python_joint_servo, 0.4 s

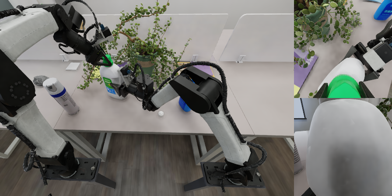R joints 49 138 78 63 -13 0, 385 186 120, 47 88 4, 88 -47 0, 63. L joints -2 101 101 -69 35 55, 391 201 236, 27 -59 -76, -90 -45 2, 45. Camera -86 2 548, 64 3 -77, 3 -100 -1
right.servo_j([0.849, 2.404, 1.354, 1.095, -0.225, 0.005])
right.gripper.move(0.063)
left.servo_j([-0.028, 1.771, 1.768, -1.199, 0.616, 0.952])
left.gripper.move(0.045)

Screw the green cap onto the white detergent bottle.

right.servo_j([0.849, 2.404, 1.354, 1.095, -0.226, 0.002])
right.gripper.move(0.022)
left.servo_j([0.010, 1.949, 1.984, -1.466, 0.732, 1.355])
left.gripper.move(0.070)
